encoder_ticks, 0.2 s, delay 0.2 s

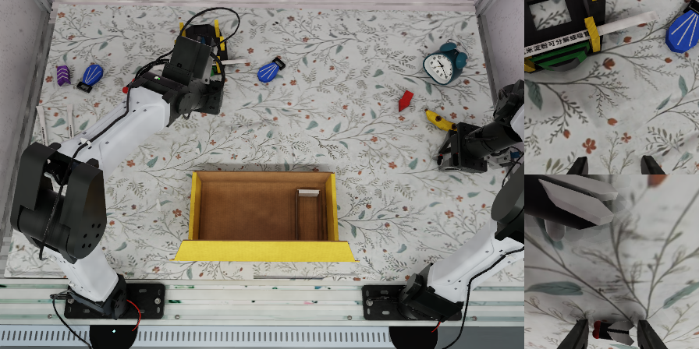R joints -26 114 75 -57 -14 69, 315 -414 15, 3 26 -97, -99 11 0, 39. L joints -23 110 78 -28 -1 -10, 437 124 90, 50 -18 -85, -23 -97 7, 36. Camera -6 11 867, 31 -1 -95, 1 -100 1
1748,3345,2899,1400,1887,2839,39,1787,3294,2936,1734,2033,1931,36

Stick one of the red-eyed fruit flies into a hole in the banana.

1748,3344,2898,1402,1886,2843,30,1787,3294,2936,1734,2033,1931,36
